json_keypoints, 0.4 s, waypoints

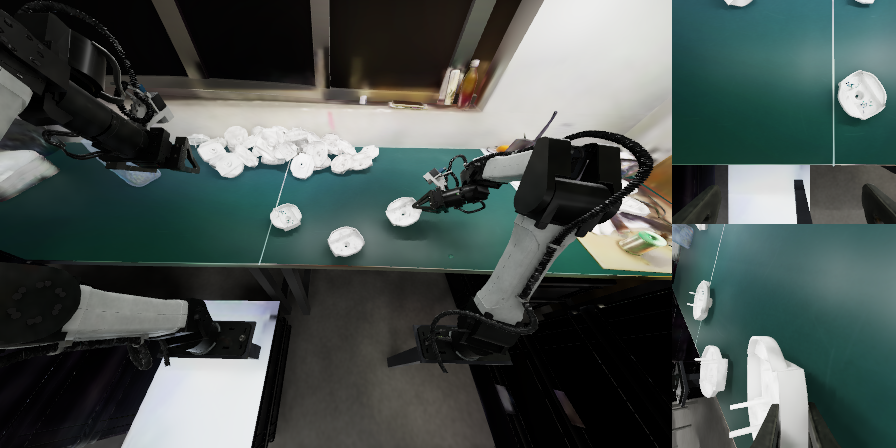R 404 -281 68, 20 79 -58, 36 -61 -70, 19. L 282 357 302, 45 1 -89, 0 -100 -1, 91. Camera -71 -4 557, 62 1 -78, 2 -100 0
{"right": {"points": [379.3, -375.4, 137.6, 396.5, -269.0, 81.6, 410.5, -292.5, 54.4]}, "left": {"points": [227.2, 355.9, 409.1, 281.9, 301.4, 301.7, 281.3, 412.7, 302.6]}}

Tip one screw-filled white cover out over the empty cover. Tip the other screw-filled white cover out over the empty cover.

{"right": {"points": [363.8, -430.8, 106.9, 387.9, -316.6, 73.9, 390.5, -331.8, 42.0]}, "left": {"points": [227.6, 355.7, 409.5, 282.2, 300.6, 302.4, 281.7, 412.0, 302.7]}}
